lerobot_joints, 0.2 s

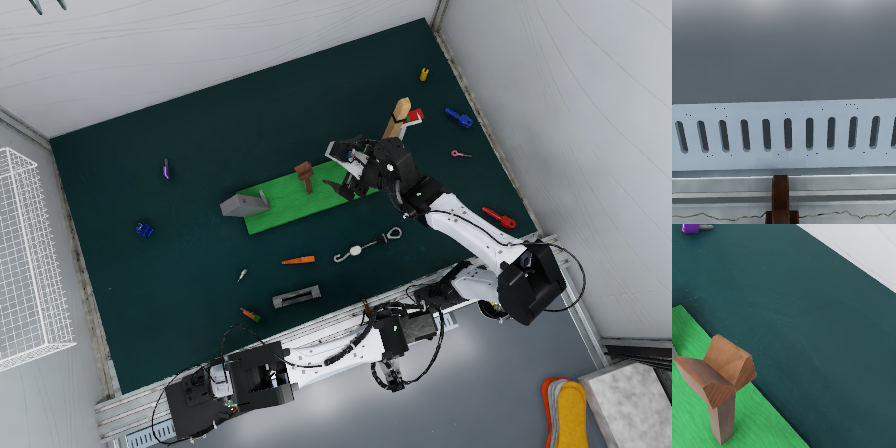R joints 21 75 48 -2 -17 -21, 357 -115 195, 68 57 -47, 70 -69 18, 91. L joints -95 116 89 -63 4 87, -41 -76 51, -6 0 -100, 3 100 0, 32. Camera 9 12 1093, 23 -8 -97, -34 -94 0
{"right_j1.pos": 20.6, "right_j2.pos": 75.0, "right_j3.pos": 47.5, "right_j4.pos": -2.0, "right_j5.pos": -17.2, "right_j6.pos": -20.7, "right_grip.pos": 100, "left_j1.pos": -94.9, "left_j2.pos": 116.0, "left_j3.pos": 88.8, "left_j4.pos": -62.7, "left_j5.pos": 3.6, "left_j6.pos": 87.4, "left_grip.pos": 35}

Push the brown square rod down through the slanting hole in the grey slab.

{"right_j1.pos": 20.6, "right_j2.pos": 75.0, "right_j3.pos": 47.5, "right_j4.pos": -2.0, "right_j5.pos": -17.2, "right_j6.pos": -20.7, "right_grip.pos": 100, "left_j1.pos": -95.1, "left_j2.pos": 116.7, "left_j3.pos": 86.0, "left_j4.pos": -58.8, "left_j5.pos": 3.9, "left_j6.pos": 86.0, "left_grip.pos": 35}
